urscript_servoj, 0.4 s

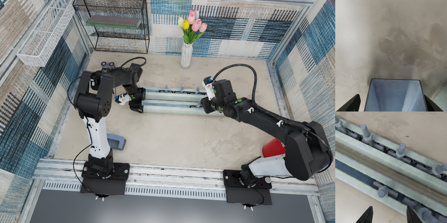R joints 32 77 46 -15 4 4, 320 -122 128, 61 29 -74, 44 -90 0, 39. L joints -12 111 72 -47 14 -103, 338 188 25, -2 -25 -97, 100 0 -2, 71. Camera -191 41 877, 51 1 -86, 6 -100 2
servoj([0.5502, 1.3476, 0.7987, -0.2680, 0.0761, 0.0635]) # right
rq_move(146) # right
servoj([-0.2160, 1.9356, 1.2510, -0.8268, 0.2443, -1.7966]) # left
rq_move(56) # left

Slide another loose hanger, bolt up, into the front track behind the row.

servoj([0.3320, 1.4249, 1.1826, -0.8488, -0.0631, 0.6249]) # right
rq_move(47) # right
servoj([-0.2006, 1.8672, 1.4242, -1.0600, 0.2139, -1.7375]) # left
rq_move(49) # left
